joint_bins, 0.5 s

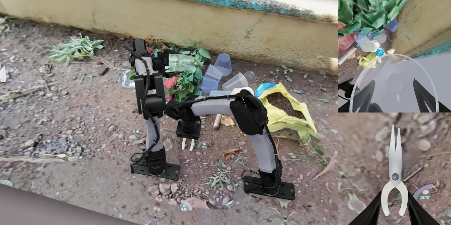R joints 68 119 85 -57 9 69, 173 117 21, 14 -5 -99, -3 -100 5, 47. L joints 21 95 75 -33 76 -71, 396 204 258, 49 -85 -20, 56 12 82, 76. Camera -579 71 1094, 63 11 -77, 18 -98 0

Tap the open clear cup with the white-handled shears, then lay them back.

96 73 130 112 115 109 124 128 128 128 128 128 128 205
